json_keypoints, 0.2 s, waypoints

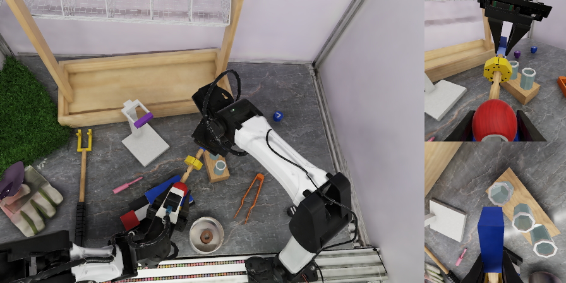R 339 -92 138, 20 16 -97, -50 -83 -24, 17. L 209 -14 118, 90 -40 -17, -41 -91 -8, 43. Camera 5 -6 865, 42 -13 -90, -6 -99 11
{"right": {"points": [314.6, -111.1, 254.3, 348.3, -76.1, 142.9, 329.7, -107.3, 133.8]}, "left": {"points": [100.5, 33.9, 138.4, 195.8, -42.3, 115.5, 221.8, 15.0, 120.3]}}

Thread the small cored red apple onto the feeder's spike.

{"right": {"points": [294.7, -101.4, 252.6, 307.2, -65.9, 138.2, 297.6, -82.9, 133.6]}, "left": {"points": [90.8, 40.6, 142.1, 187.4, -33.1, 120.8, 210.9, 19.0, 124.1]}}
